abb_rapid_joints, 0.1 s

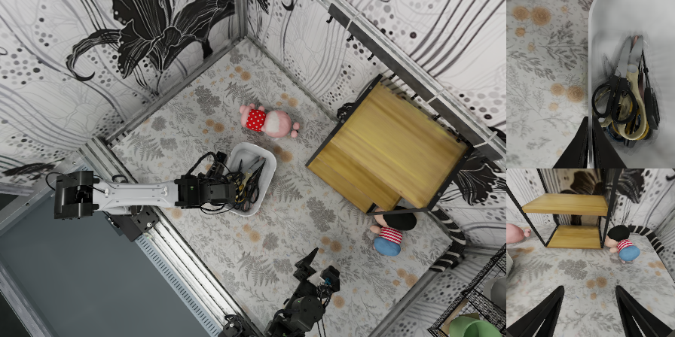R joints 12 65 27 13 5 1, 351 -244 164, 90 11 -42, 13 -99 2, 74. L joints -39 90 54 -41 -18 -62, 276 158 77, 39 12 -91, 42 -91 6, 4. Camera 272 -18 997, 13 14 -98, 74 -68 0
T_ROB_R: MoveAbsJ [12.3,65.2,26.7,13.3,4.6,1.1], vmax, fine, tool0;
T_ROB_R: g_MoveTo 74.3;
T_ROB_L: MoveAbsJ [-38.6,89.8,54.3,-40.7,-18.1,-61.9], vmax, fine, tool0;
T_ROB_L: g_MoveTo 3.6;

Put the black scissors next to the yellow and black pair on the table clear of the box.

T_ROB_R: MoveAbsJ [19.5,72.2,42.5,-19.4,0.5,6.8], vmax, fine, tool0;
T_ROB_R: g_MoveTo 62.7;
T_ROB_L: MoveAbsJ [-45.0,88.4,55.8,-47.3,-21.3,-69.1], vmax, fine, tool0;
T_ROB_L: g_MoveTo 0.0;
